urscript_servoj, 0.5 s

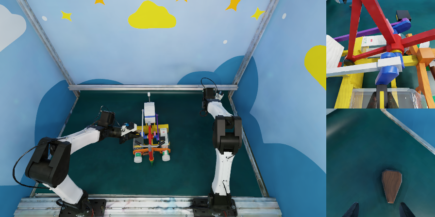R joints -1 127 98 -26 25 34, 548 -400 65, 49 -45 -75, -69 -72 -1, 51. L joints -16 97 54 -9 54 56, 327 76 108, 13 -86 -49, -99 -8 -13, 11. Camera -99 -61 871, 63 -1 -78, -1 -100 0
servoj([-0.0136, 2.2161, 1.7132, -0.4614, 0.4414, 0.5922]) # right
rq_move(112) # right
servoj([-0.2718, 1.6992, 0.9363, -0.1647, 0.9374, 0.9697]) # left
rq_move(223) # left

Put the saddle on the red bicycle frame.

servoj([-0.0310, 2.2610, 1.6830, -0.3639, 0.5233, 0.6275]) # right
rq_move(110) # right
rq_move(254) # left
